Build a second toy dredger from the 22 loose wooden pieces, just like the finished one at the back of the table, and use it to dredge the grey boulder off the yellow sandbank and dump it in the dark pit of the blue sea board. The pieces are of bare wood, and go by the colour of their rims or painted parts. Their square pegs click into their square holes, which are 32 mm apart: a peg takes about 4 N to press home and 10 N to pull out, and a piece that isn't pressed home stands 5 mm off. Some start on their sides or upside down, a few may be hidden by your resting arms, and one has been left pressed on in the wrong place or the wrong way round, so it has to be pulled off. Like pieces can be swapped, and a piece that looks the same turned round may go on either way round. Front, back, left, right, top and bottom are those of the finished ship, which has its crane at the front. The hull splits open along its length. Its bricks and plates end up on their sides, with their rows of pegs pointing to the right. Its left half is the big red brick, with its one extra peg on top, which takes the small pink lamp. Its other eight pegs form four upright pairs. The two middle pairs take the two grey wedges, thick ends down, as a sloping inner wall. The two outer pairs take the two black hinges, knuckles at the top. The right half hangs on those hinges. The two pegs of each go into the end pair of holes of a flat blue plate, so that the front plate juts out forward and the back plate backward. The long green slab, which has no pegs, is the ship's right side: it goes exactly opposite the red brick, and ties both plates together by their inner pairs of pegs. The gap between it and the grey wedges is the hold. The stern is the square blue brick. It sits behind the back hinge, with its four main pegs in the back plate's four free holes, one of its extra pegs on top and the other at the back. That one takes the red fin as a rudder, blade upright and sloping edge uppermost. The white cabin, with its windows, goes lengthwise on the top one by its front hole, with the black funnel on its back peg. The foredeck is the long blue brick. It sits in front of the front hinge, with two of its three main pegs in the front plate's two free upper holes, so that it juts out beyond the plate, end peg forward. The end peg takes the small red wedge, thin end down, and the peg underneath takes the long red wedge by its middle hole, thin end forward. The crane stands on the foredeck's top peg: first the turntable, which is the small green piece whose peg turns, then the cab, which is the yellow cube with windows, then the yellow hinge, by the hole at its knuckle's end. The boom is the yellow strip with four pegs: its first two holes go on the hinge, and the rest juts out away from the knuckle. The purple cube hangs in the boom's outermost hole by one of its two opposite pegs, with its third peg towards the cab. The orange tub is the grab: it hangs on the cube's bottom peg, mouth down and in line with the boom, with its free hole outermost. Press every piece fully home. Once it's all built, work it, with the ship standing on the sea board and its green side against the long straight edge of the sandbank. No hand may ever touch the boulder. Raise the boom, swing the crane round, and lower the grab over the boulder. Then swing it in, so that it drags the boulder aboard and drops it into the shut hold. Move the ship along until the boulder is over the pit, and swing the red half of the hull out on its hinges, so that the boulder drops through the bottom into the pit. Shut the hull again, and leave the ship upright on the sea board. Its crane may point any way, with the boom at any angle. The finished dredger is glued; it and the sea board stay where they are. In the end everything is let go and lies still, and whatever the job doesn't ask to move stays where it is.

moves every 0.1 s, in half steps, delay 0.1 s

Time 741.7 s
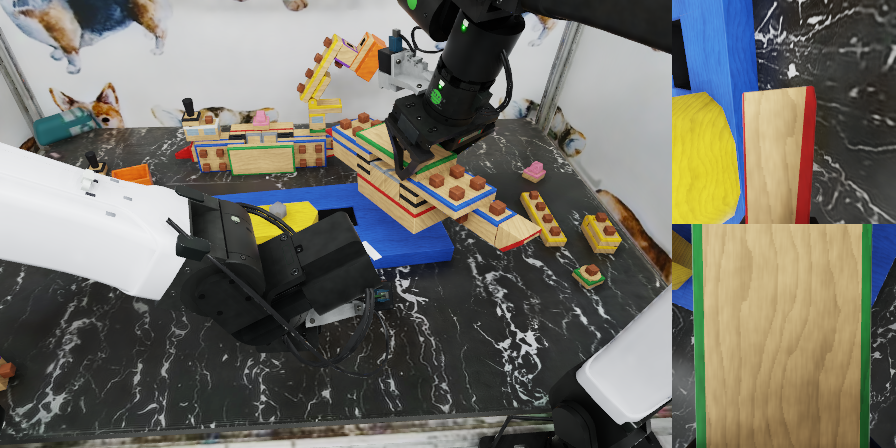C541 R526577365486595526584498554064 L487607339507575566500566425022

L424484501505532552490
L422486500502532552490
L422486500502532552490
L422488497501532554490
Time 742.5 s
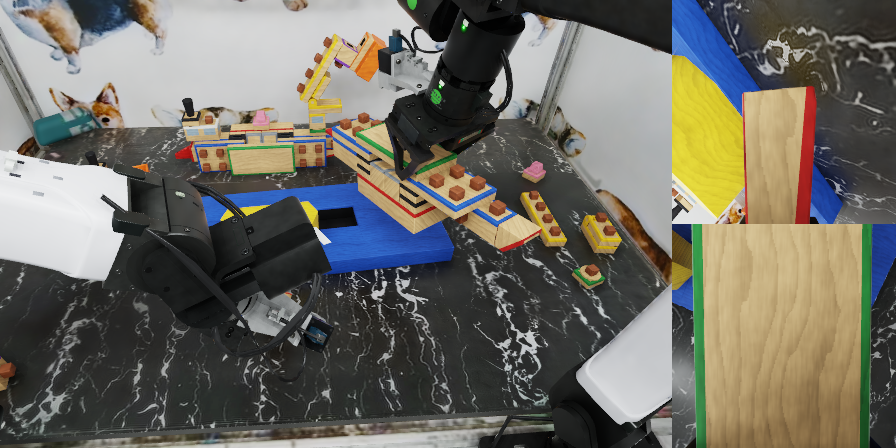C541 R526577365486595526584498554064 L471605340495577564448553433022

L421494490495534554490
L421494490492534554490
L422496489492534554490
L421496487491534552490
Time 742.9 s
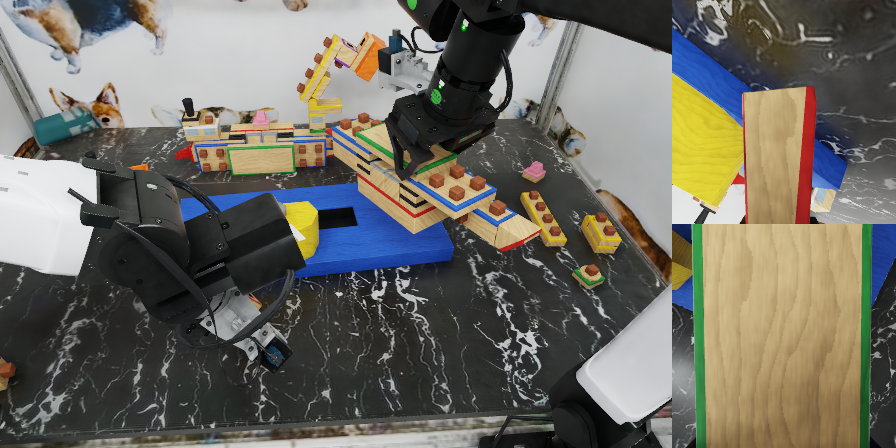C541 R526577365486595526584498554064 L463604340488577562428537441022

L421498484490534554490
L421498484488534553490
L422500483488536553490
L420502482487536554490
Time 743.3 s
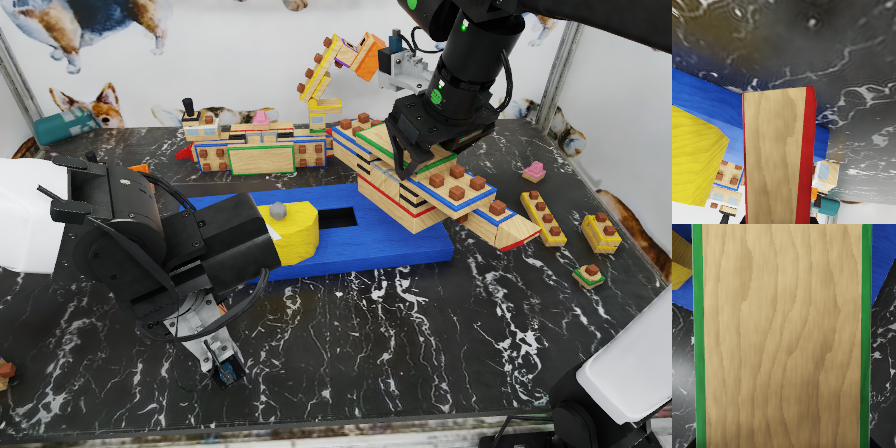C541 R526577365486595526584498554064 L454605338482577561413517453022

L422508480485536553490
L426512482485532550490
L437512484488526541490
L455516487491516530490
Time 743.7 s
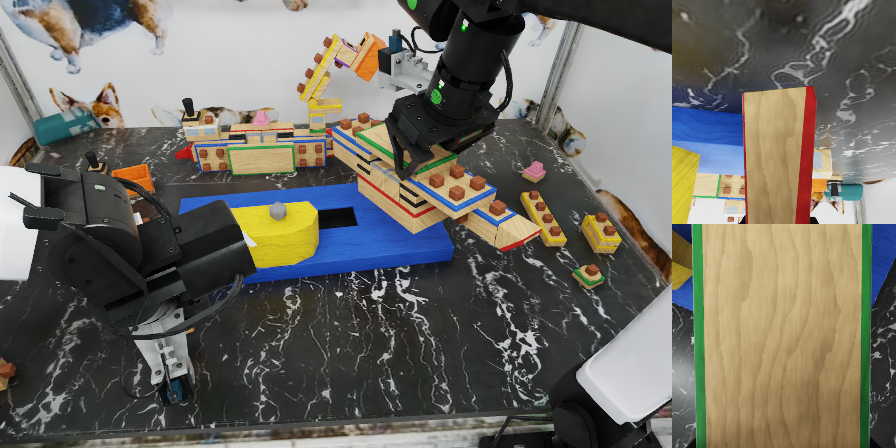C541 R526577365486595526584498554064 L447606337476577559406496467022

L466518489495510520490
L472518492497504514490
L474520492500502511490
L480518495502500507490
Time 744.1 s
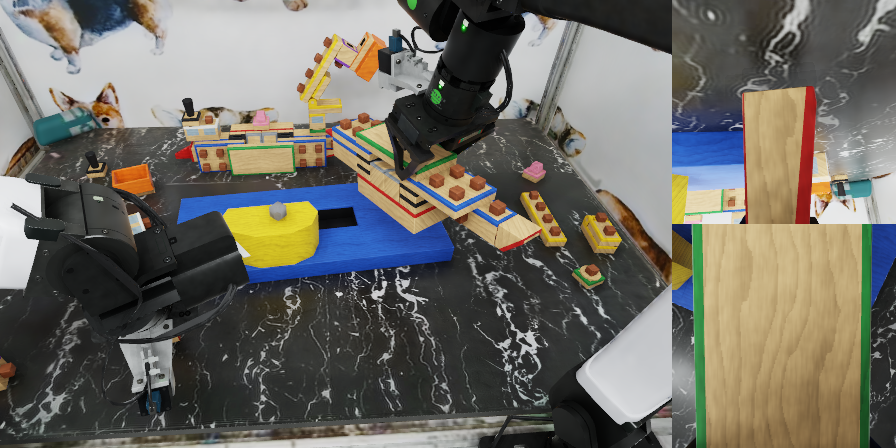C541 R526577365486595526584498554064 L445609336475577558405491471022

L480516495502500507490
L480514495502500507490
L480514495500500508490
L480514495500500508490
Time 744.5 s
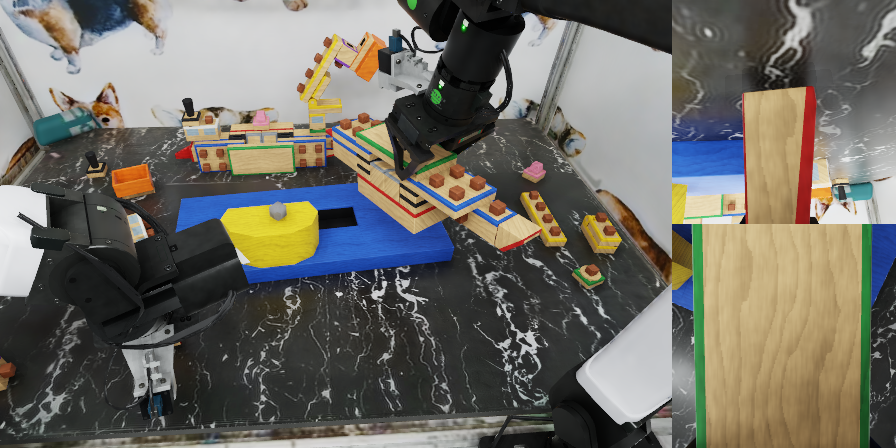C541 R526577365486595526584498554064 L445611336475577558405491471022

L480512495500500508490
L479510493500500508490
L479508493500500508490
L479508493500500508490
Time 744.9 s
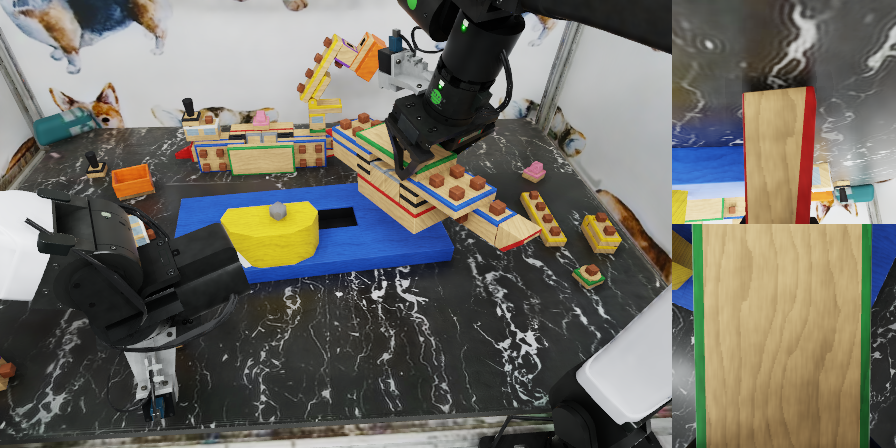C541 R526577365486595526584498554064 L445612336475577558405491471022

L477506492500500508490
L477504492500500508490
L477504492500500508490
L479504493500500508490
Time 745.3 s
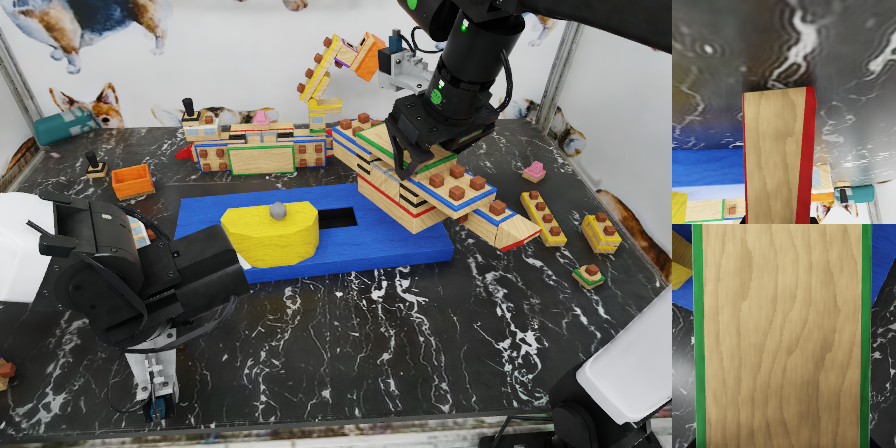C541 R526577365486595526584498554064 L445612337475577559405491471022

L479504493500500508490
L477504492500500508490
L477504492500498508490
L477504492500498508490
L477504492500498508490
L477504492499500510490
L477504492499500510490
L477504492500500508490
L480504492500498508490
L480504492499498507490
L480504492499500507490
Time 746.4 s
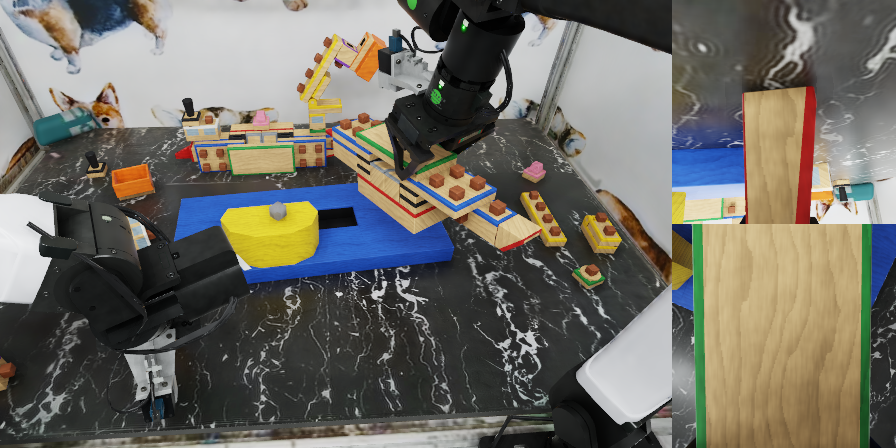C541 R526577365486595526584498554064 L445612337475577559405491471022

L481504490499500507490
L481504490499500507490
L481502490499500507490
L481504490499500507490
L481504490499500507490
L481504490499500507490
L481504490499500507490
L481504490499500507490
L483502492497500506490
L486502492497498506490
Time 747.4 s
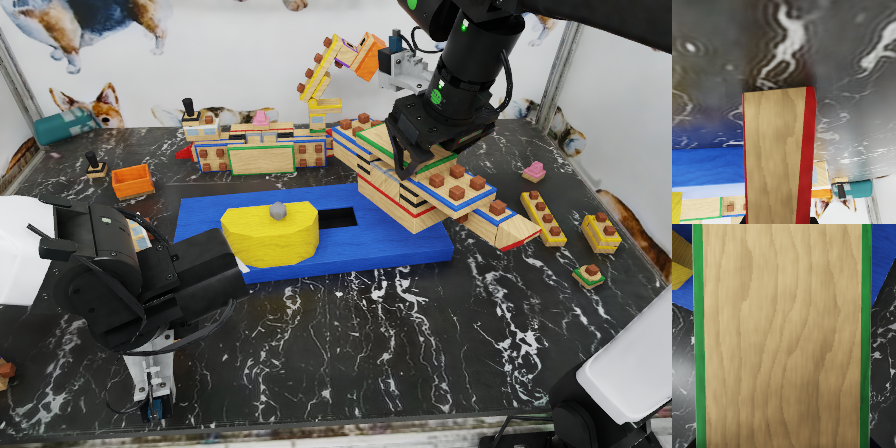C541 R526577365486595526584498554064 L444612337474576560405490471022

L494502494497500503490
L504500499499500499490
L511500503
L511500503
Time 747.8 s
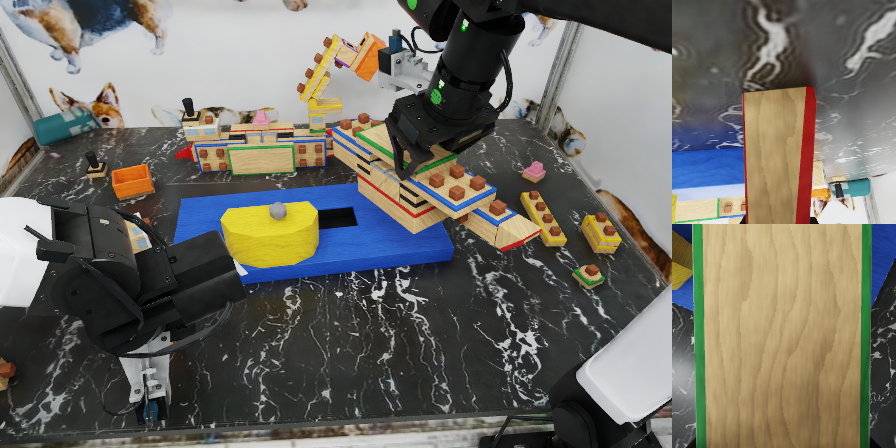C541 R526577365486595526584498554064 L443613336473576559405488471022

L511498503500500494520
L511498503500500494520
L511498503500500494518
L513500501
L513498501
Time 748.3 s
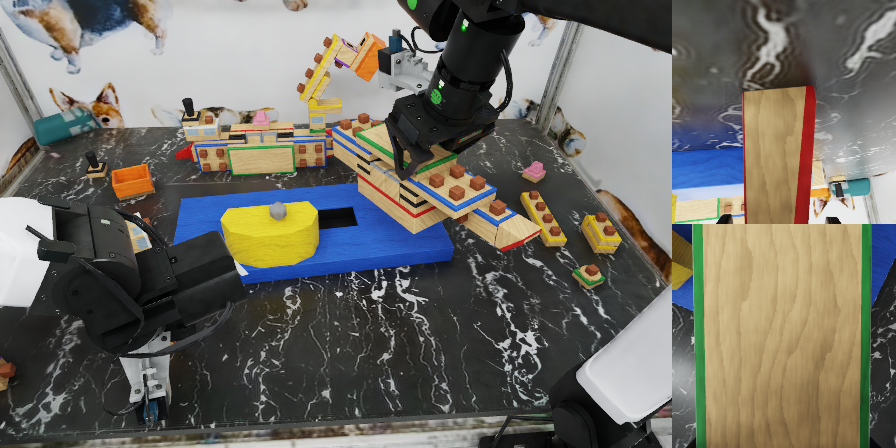C541 R526577365486595526584498554064 L443613336473576559405488471041

L513498501
L511498503
L511500503
L511500503
L511498503
L511498503
L513500501
L513498501
L511498503
L511498503
L511498503
L513500501
L513498501
L511498503
L511500503
L511498503
L513498501
L511498503
L511498503
L511500503
L513500501
L513500501
L511498503
L511498503
L511498503
L513500501
L517484491
L522470480
L525456471
L523448467500498494500
L515448464500494497500
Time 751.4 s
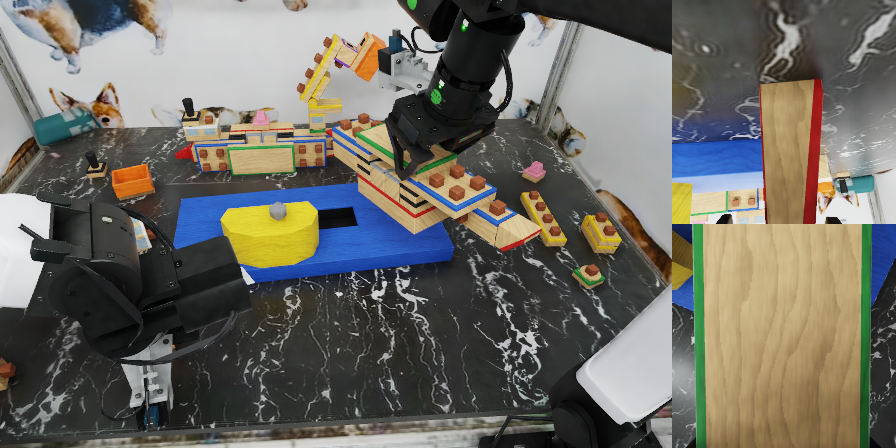C541 R526577365486595526584498554064 L447607332475576560404490473041

L509448464499494499500
L512426462496484496505
L516406460493474493505
L504414465489460492507
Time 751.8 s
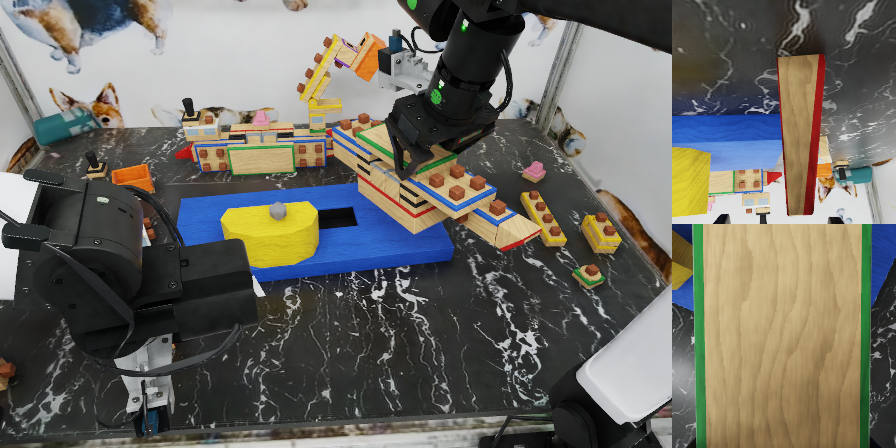C541 R526577365486595526584498554064 L451597328475576560405493470045

L480434466484450493500
L458462471482444496506
L457470475481442493500
L470480482486444486507
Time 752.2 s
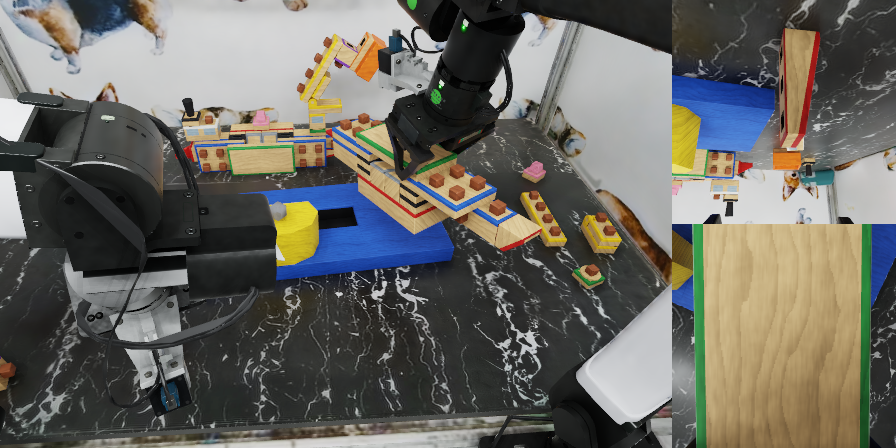C541 R526577365486595526584498554064 L449588326466581548416496447053

L484484488490446479505
L493490490490446476500
L500492494491446475500
L501494496492446473500
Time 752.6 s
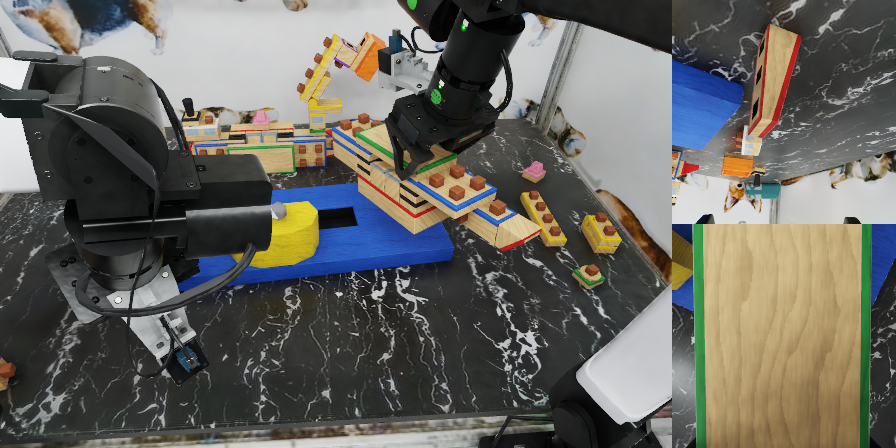C541 R526577365486595526584498554064 L447587326464586537432503427057

L503496497492446473500
L500496497492446473500
L501496499492446473500
L501498499493446476500
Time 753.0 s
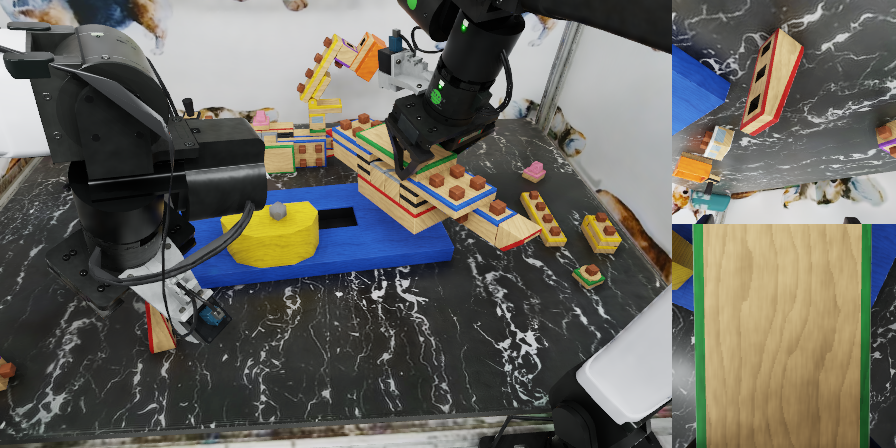C541 R526577365486595526584498554064 L446587327465589528451508413057

L501498499493446476500
L500498500493446476500
L500498500493446476500
L500496500493444476500
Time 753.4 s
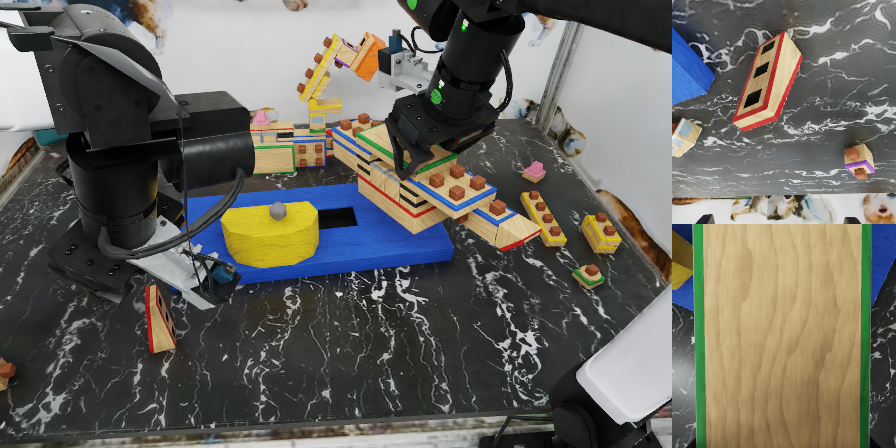C541 R526577365486595526584498554064 L444587329468593516479510403057

L501496501493444476500
L501496501493444479500
L501498501493446479500
L500498500493446479500
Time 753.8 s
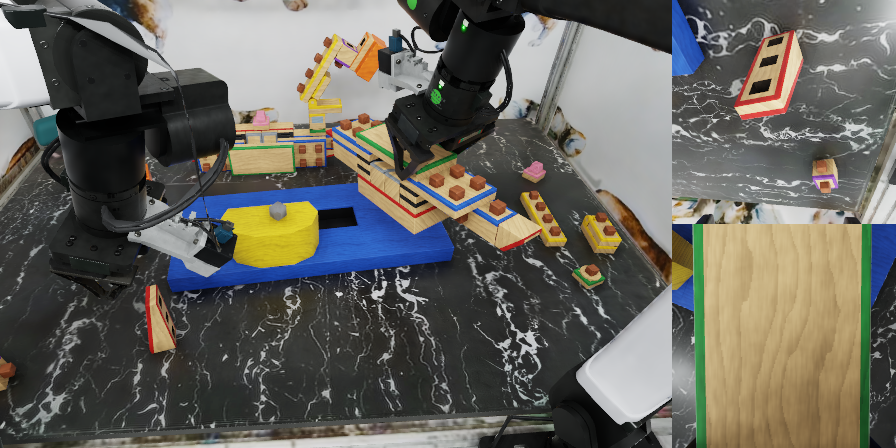C541 R526577365486595526584498554064 L442587330472596507507509401057

L500496500493444479500
L501496501493444479500
L503494500493444479500
L501494501493444479500
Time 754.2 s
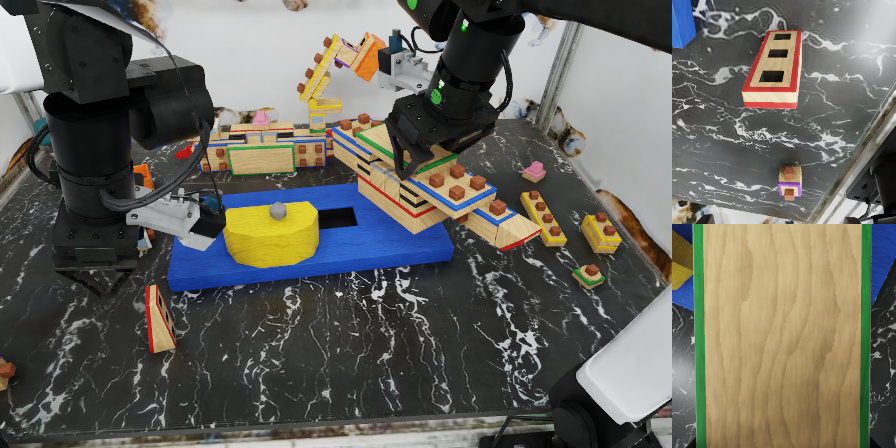C541 R526577365486595526584498554064 L439588331477597499531506405057

L501494501493444479500
L501494501493444479500
L503494500493444479500
L503494500491444480500
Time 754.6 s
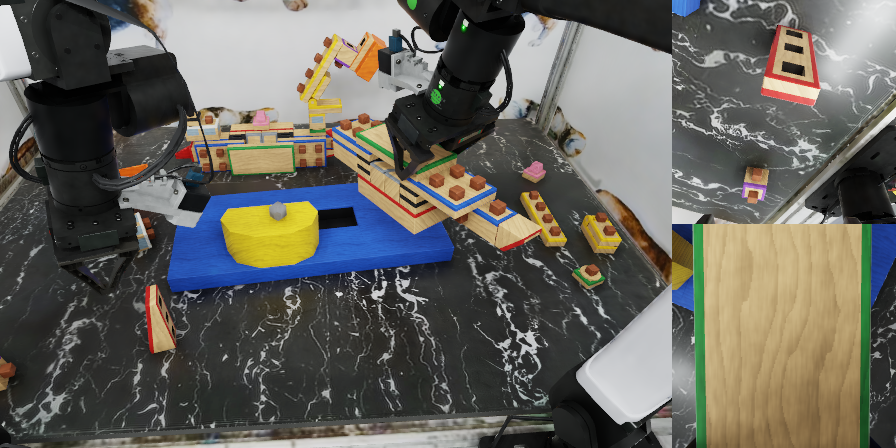C541 R526577365486595526584498554064 L436588332486599490559500419057

L503494500491444480500
L503494500491444480500
L503494500491444480500
L501494499490444482500
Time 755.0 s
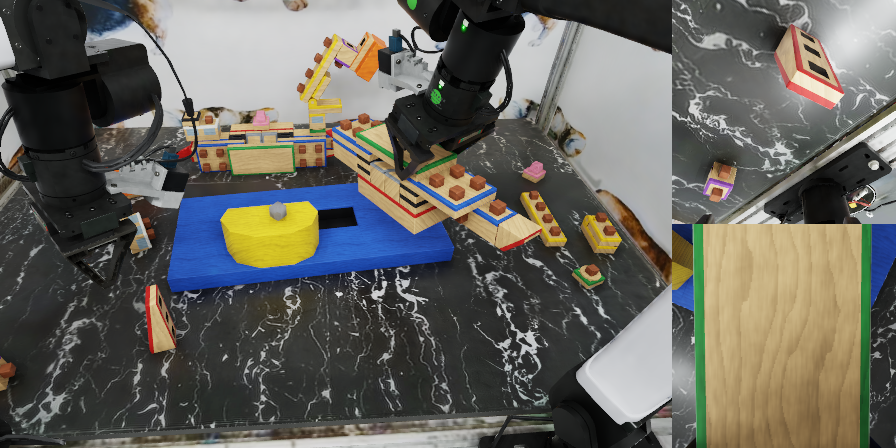C541 R526577365486595526584498554064 L435589332494599485576495436057

L501496499490444482500
L501496496490444482500
L501496496488444480500
L501496496488444480500
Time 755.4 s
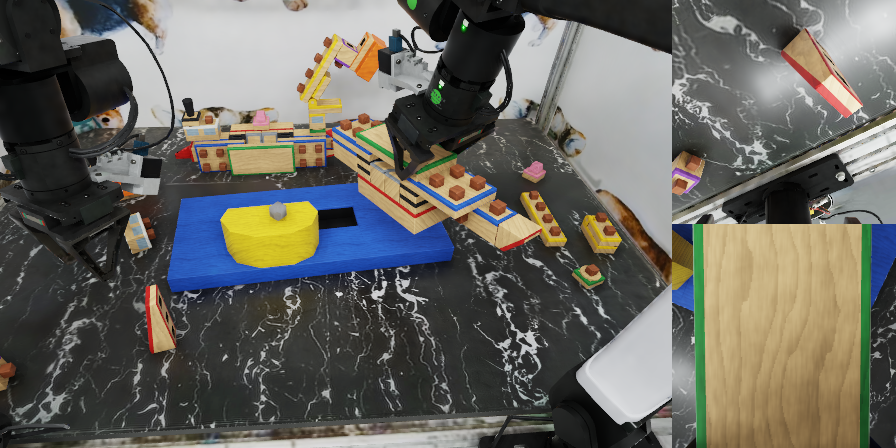C541 R526577365486595526584498554064 L432589333505598480592487463057

L503494497488446480500
L504492496490446482500
L504492496488446480500
L504492496488444480500
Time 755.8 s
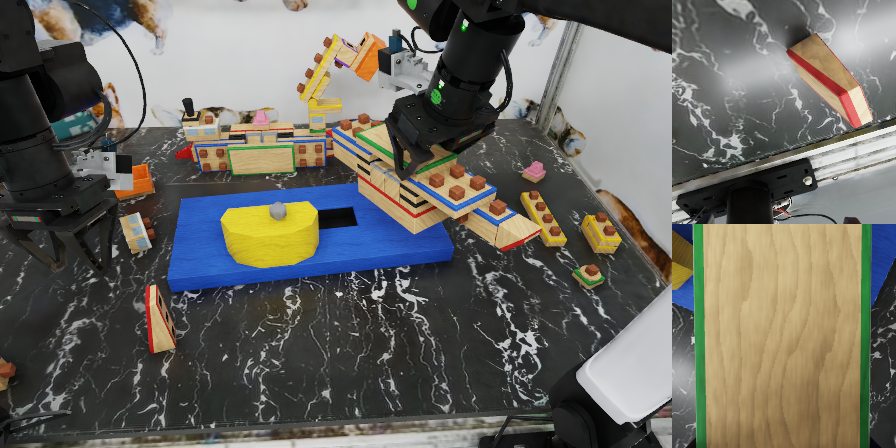C541 R526577365486595526584498554064 L430590333515597478597482486057

L504490496488444480500
L507488496490444479500
L506488497490446479500
L506488497490446479500
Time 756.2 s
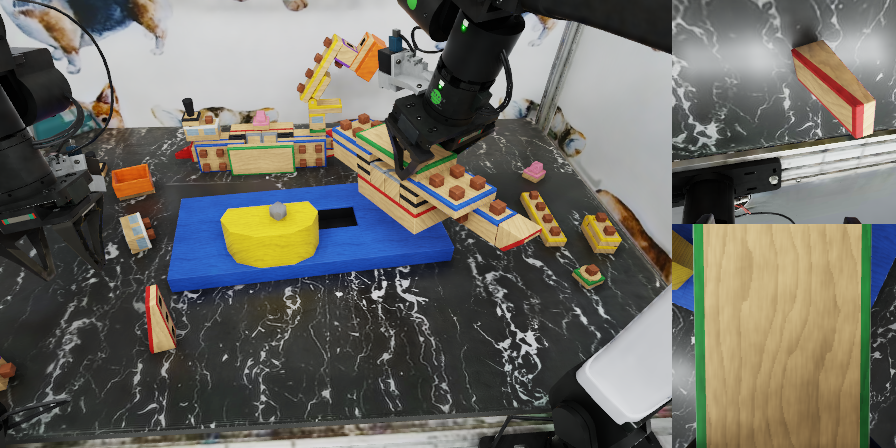C541 R526577365486595526584498554064 L428590333527594478596476517057

L507488498488446480500
L508488500487446479500
L508488500487446479500
L507488501488446478500
